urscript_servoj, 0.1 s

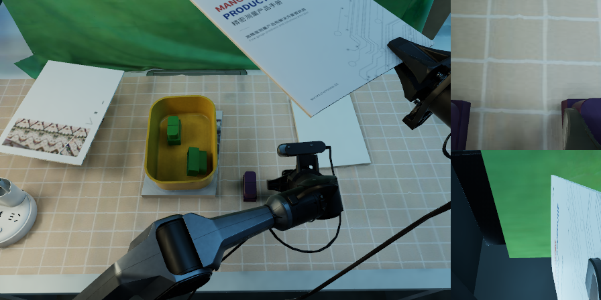R joints -13 60 -59 88 45 6, 328 -214 432, 85 53 2, -1 4 -100, 4. L joints -68 143 -125 37 65 -80, 342 -148 36, 57 3 -82, 5 -100 0, 25. Camera -4 5 732, 52 1 -86, 1 -100 -1
servoj([-0.2290, 1.0534, -1.0354, 1.5380, 0.7912, 0.1103]) # right
rq_move(244) # right
servoj([-1.1797, 2.5030, -2.1828, 0.6545, 1.1385, -1.3925]) # left
rq_move(191) # left

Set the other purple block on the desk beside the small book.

rq_move(255) # right
servoj([-1.1818, 2.5055, -2.1967, 0.6502, 1.1501, -1.3867]) # left
rq_move(214) # left
